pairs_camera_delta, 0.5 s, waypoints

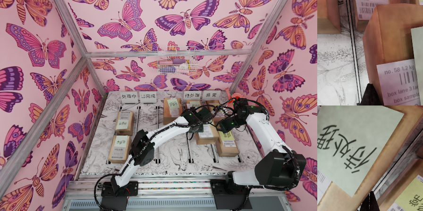R 340 135 787, -43 42 80, 78 -28 56, 0. L 216 140 813, 27 27 92, 96 -6 -26, 0. Camera 887, -1 -62 -78

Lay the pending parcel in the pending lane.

R: position x=-10 y=+41 z=+22 rotation rx=+1.5 ry=-3.9 rz=-0.3 | L: position x=+34 y=+18 z=+6 rotation rx=+4.4 ry=+7.3 rz=-4.9
